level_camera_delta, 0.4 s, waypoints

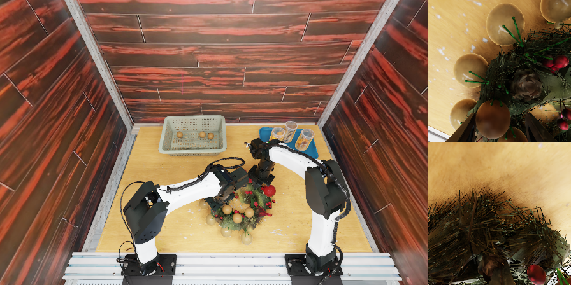R 181 825 421, -15 97 -18, 79 1 -61, 0. L 7 795 338, -8 98 17, 81 -4 59, 56. Camera 892, -1 77 64, 100 1 0

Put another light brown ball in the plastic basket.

R504530501499500497501 L497510495496499503499
